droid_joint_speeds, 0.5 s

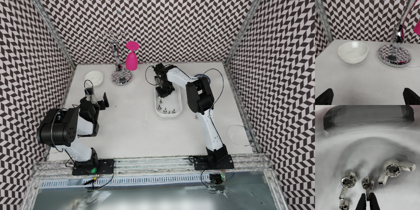R joints 28 136 111 -59 0 2, 422 -77 25, 8 5 -100, 44 -90 0, 7. L joints 0 91 13 68 -3 -2, 372 317 122, 98 6 -19, 7 -100 3, 91. Camera -184 -2 891, 53 -3 -85, -4 -100 1

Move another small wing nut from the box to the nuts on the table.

[-0.08, -0.43, -0.13, -0.30, 0.01, 0.05, 1.00, 0.00, 0.00, 0.00, 0.00, 0.00, 0.00, 0.00]
